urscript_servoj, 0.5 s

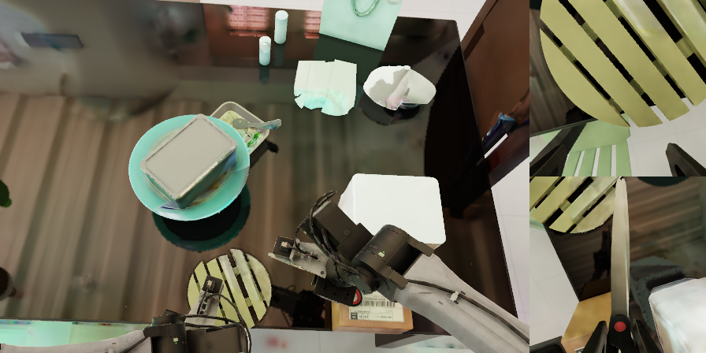R joints 47 79 66 -63 1 -27, 190 -106 145, 16 15 -98, 95 -29 11, 25. L joints -78 74 37 -46 -14 -61, 89 118 43, 26 -6 -96, -27 -96 -2, 91. Camera 7 13 903, 44 0 -90, 3 -100 2
servoj([0.8175, 1.3851, 1.1474, -1.1023, 0.0250, -0.4673]) # right
rq_move(185) # right
servoj([-1.3589, 1.2832, 0.6487, -0.8066, -0.2373, -1.0704]) # left
rq_move(3) # left

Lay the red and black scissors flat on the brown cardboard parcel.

servoj([0.5837, 1.1346, 0.9827, -1.2327, -0.1119, -0.9185]) # right
rq_move(201) # right
servoj([-1.3757, 1.3468, 0.5691, -0.6438, -0.2528, -1.0372]) # left
rq_move(0) # left
